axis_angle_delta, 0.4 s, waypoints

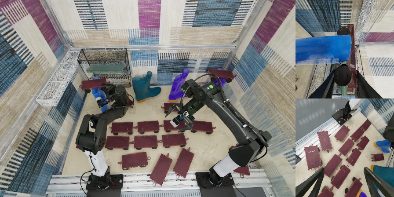R 209 -71 285, -20 60 -77, 72 63 30, 92. L 484 333 265, 61 79 1, 0 -1 100, 45. Camera -114 57 879, 63 0 -78, -2 -100 -2

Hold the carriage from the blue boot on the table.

right position: 0.0 0.0 0.0; gripper: 9.3
left position: -0.4 0.0 6.0; rotation: -0.27 -0.89 -0.37 1.3; gripper: 2.7
